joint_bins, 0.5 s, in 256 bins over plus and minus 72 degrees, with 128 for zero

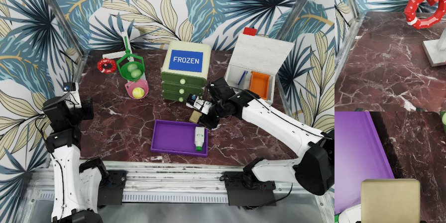R joints 34 74 54 -47 -11 -28, 229 -115 134, 20 38 -91, 90 -44 1, 48. L joints 22 37 32 -24 14 8, 266 363 210, 87 8 -48, 8 -100 -2, 44. Camera -127 11 844, 48 3 -88, 1 -100 -2

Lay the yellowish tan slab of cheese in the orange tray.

93 124 137 118 132 139 123 128 128 128 128 128 128 130
